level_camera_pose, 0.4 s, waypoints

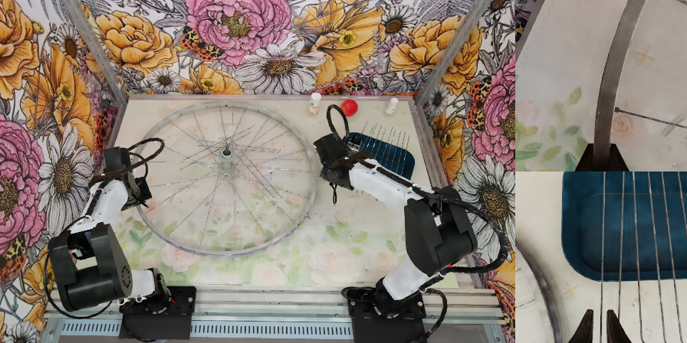R 252 834 481, 28 83 47, 88 -2 -48, 13. L -372 847 406, -22 93 30, 89 7 44, 13. Camera 928, 0 86 51, 100 1 0
R563708370528583547588498452013 L407712352478593530589507544013

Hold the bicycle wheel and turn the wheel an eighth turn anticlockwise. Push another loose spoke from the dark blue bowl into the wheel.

R563708371528583548588498452013 L407712350473593526584510554008
